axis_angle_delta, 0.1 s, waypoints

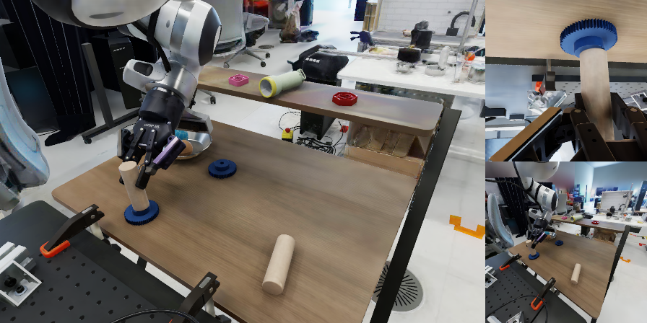R 417 111 78, -78 -22 -59, 25 -97 4, 29. Camera 185 -321 401, 65 53 -55, 61 -79 -4

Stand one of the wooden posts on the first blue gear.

position: 0.1 0.1 0.2; rotation: 0.71 0.60 0.37 2.4; gripper: 0.0
